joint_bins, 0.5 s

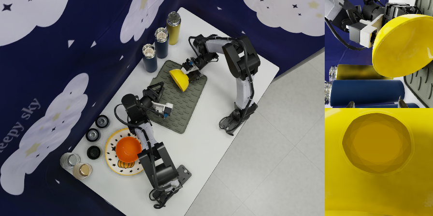R joints -15 122 65 -53 -62 -109, 319 -165 19, 8 89 -44, 99 -12 -6, 54. L joints -18 107 51 25 65 108, 345 -43 129, 7 -98 -21, -19 19 -96, 38. Camera 148 144 1180, 12 -11 -99, -70 -71 0

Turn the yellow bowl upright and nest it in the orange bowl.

128 128 128 128 128 128 154 130 158 122 213 151 112 106
